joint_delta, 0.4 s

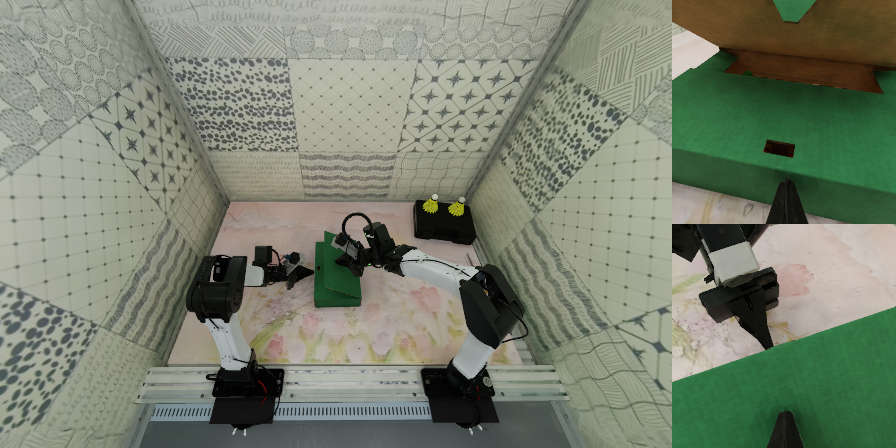R joints 36 101 67 -7 -32 -22, 332 41 136, 19 80 -57, 96 -28 -7, 0. L joints -1 109 42 14 71 50, 334 142 56, 18 -95 -26, -98 -19 3, 0. Camera -94 53 859, 63 0 -77, 0 -100 0

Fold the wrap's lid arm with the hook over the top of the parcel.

R536565494627558535500
